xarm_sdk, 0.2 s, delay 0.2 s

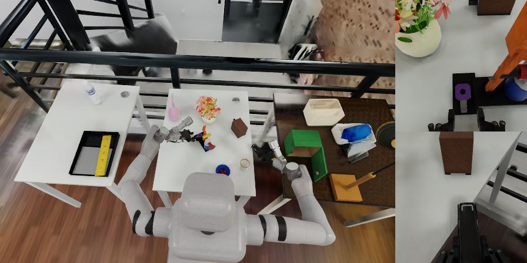R 491 -338 36, 69 45 -57, 55 -84 0, 30. L 586 92 52, 40 -66 -64, -85 -52 0, 32. Camera -130 26 1279, 52 3 -85, 5 -100 0
right.set_servo_cartesian([491.3, -337.9, 35.5, 179.8, -55.6, 33.3])
right.set_gripper_position(365)
left.set_servo_cartesian([585.6, 92.2, 51.8, 179.6, -50.1, -58.4])
left.set_gripper_position(383)

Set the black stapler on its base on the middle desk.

right.set_servo_cartesian([520.8, -243.4, 42.9, 179.6, -56.8, 52.8])
right.set_gripper_position(169)
left.set_servo_cartesian([585.6, 92.1, 51.8, 179.7, -50.1, -58.6])
left.set_gripper_position(361)
